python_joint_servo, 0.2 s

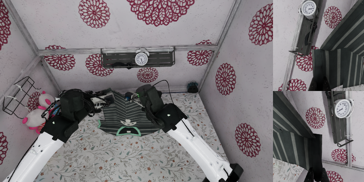R joints 39 93 110 -50 36 -56, 387 -113 392, 90 -4 -43, 41 -24 88, 11. L joints -26 81 88 -25 -5 65, 396 122 398, 89 -34 -29, -39 -28 -88, 11. Camera -61 -44 887, 69 -1 -72, -3 -100 -2
right.servo_j([0.676, 1.632, 1.918, -0.878, 0.631, -0.969])
right.gripper.move(0.011)
left.servo_j([-0.450, 1.415, 1.534, -0.430, -0.088, 1.128])
left.gripper.move(0.011)

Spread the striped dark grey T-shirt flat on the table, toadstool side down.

right.servo_j([0.599, 1.712, 2.010, -0.628, 0.569, -1.133])
right.gripper.move(0.000)
left.servo_j([-0.393, 1.530, 1.649, -0.261, 0.020, 1.226])
left.gripper.move(0.000)
